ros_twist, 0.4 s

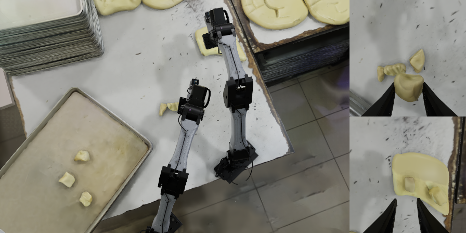R 444 -511 101, 26 -14 -96, -45 -89 1, 42. L 304 -235 100, 32 -21 -93, -77 -63 -12, 51. Camera 96 46 1459, 15 -15 -98, -68 -73 0

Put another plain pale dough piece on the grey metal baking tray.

right_twist: {linear: {x: 0.000, y: 0.000, z: 0.000}, angular: {x: 0.00, y: 0.00, z: 0.00}}
right_gripper: {position: 0.043}
left_twist: {linear: {x: 0.001, y: 0.001, z: 0.003}, angular: {x: 0.02, y: 0.01, z: 0.00}}
left_gripper: {position: 0.050}
